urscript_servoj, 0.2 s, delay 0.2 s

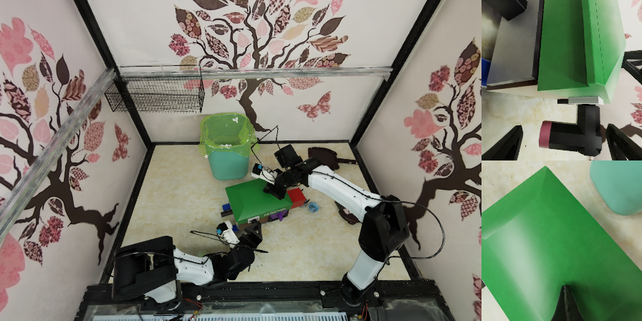R joints 31 101 84 -46 -20 -32, 337 -38 158, 19 50 -84, 93 -37 -1, 0. L joints -74 86 19 38 -41 -92, 200 22 85, 82 -44 -36, 14 -44 88, 86. Camera -124 62 889, 64 0 -76, -2 -100 -1
servoj([0.5437, 1.7578, 1.4690, -0.8114, -0.3405, -0.5652]) # right
rq_move(255) # right
servoj([-1.2834, 1.5016, 0.3286, 0.6665, -0.7146, -1.6097]) # left
rq_move(19) # left

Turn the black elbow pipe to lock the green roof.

servoj([0.5483, 1.7876, 1.4320, -0.8191, -0.3246, -0.5674]) # right
servoj([-1.3648, 1.5885, 0.5830, 0.1849, -0.9447, -1.6975]) # left
rq_move(17) # left
